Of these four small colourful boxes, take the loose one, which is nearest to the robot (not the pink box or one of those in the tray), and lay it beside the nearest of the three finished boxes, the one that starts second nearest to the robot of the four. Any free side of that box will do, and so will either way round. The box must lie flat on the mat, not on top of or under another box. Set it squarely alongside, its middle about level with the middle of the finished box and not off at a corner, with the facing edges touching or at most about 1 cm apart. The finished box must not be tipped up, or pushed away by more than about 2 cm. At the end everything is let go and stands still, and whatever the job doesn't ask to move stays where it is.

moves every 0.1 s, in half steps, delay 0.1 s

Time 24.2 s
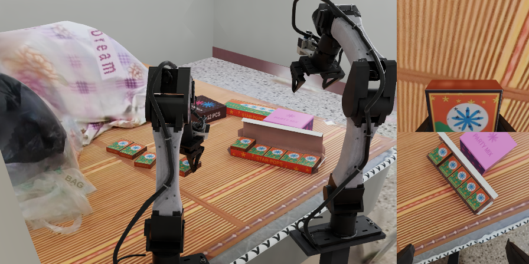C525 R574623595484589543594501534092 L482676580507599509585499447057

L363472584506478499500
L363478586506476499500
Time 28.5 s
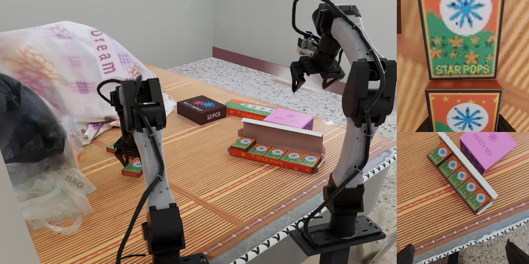C525 R574623595484589543594501534092 L450691602505599512594499466057

L502506500
hold
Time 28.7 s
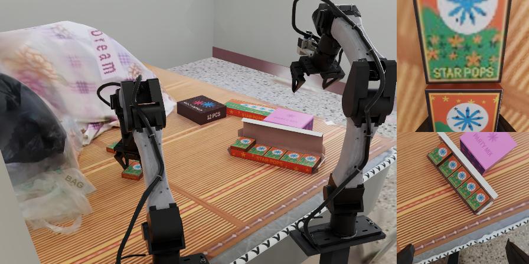C525 R574623595484589543594501534092 L449693602505599512594499466057

hold
hold
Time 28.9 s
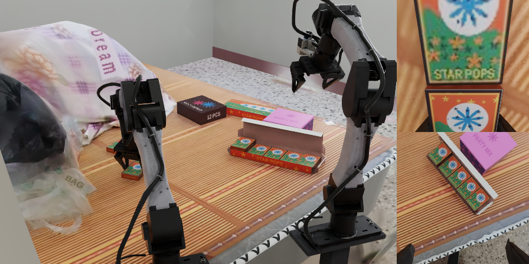C525 R574623595484589543594501534092 L449693602505599512594499466057

hold
hold
L502496502
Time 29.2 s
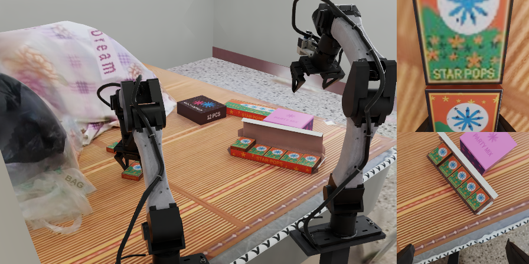C525 R574623595484589543594501534092 L449693602505599512594499467057

L502496502
L502496502
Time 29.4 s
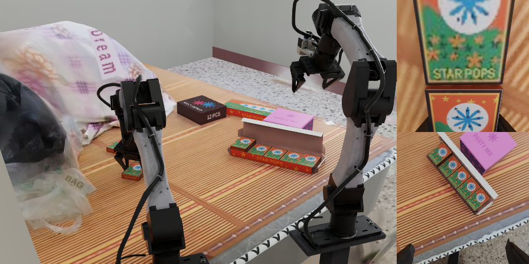C525 R574623595484589543594501534092 L449693602505599512595499467057

L500496502
L502496502
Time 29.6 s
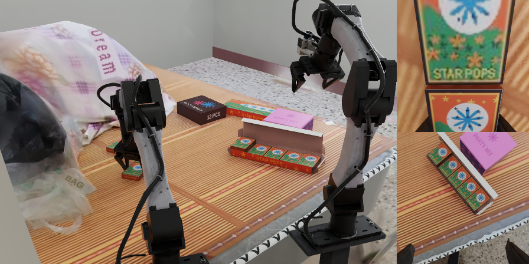C525 R574623595484589543594501534092 L449693602505599512595499468057

L502496502
L500496502
L502496502
L502496502
L502496502
L500496502
L500496502
L502496502
L502496502
L502496502
L500496502
L500496502
L502496502
L502496502
L500496502
L500496502500500502535
L500496502500500502535
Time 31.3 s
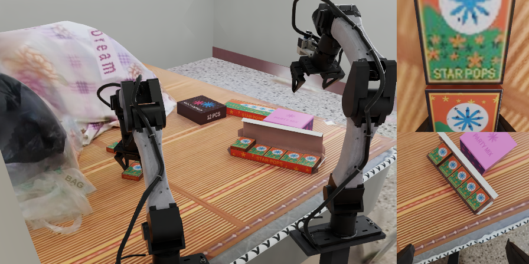C525 R574623595484589543594501534092 L449693602505599512595499468073

L500496502500500502518
L500496502
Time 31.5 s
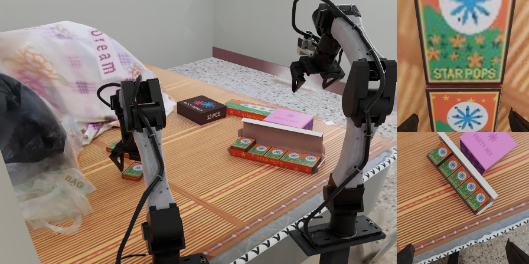C525 R574623595484589543594501534092 L449693602505599512595499468091

L500496502
L500496502
L497490506
L495484509
L492466517
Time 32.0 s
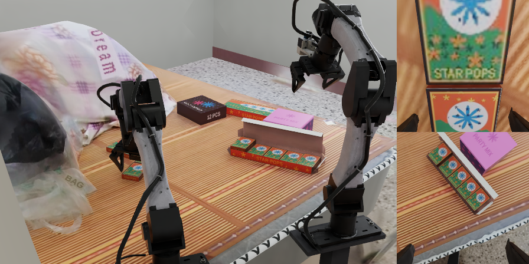C525 R574623595484589543594501534092 L449692602505599512595499468091

L491454521504500502500
L491432521510500503500
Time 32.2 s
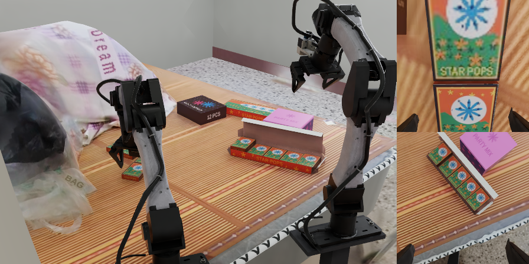C525 R574623595484589543594501534092 L449690603505599512595499468091

L494416515515500506500
L497396506521500507500
